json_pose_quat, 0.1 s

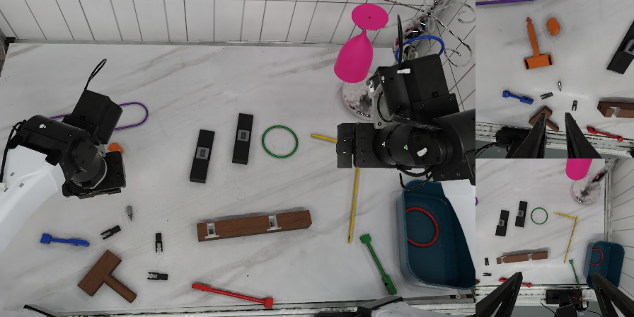R 278 -251 301, 43 -2 -90, -1 -100 2, 92. L 271 214 153, 15 2 -99, 18 -98 1, 26. Camera 0 11 849, 42 -7 -90, -3 -100 6
{"right": {"position": [0.278, -0.251, 0.301], "rotation": [0.012, 0.976, -0.004, 0.218], "gripper": 0.092}, "left": {"position": [0.271, 0.214, 0.153], "rotation": [0.002, -0.993, -0.092, -0.076], "gripper": 0.026}}

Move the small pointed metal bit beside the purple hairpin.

{"right": {"rotation": [0.013, 0.976, -0.003, 0.218]}, "left": {"position": [0.269, 0.206, 0.113], "rotation": [0.000, -0.993, -0.115, -0.038], "gripper": 0.025}}
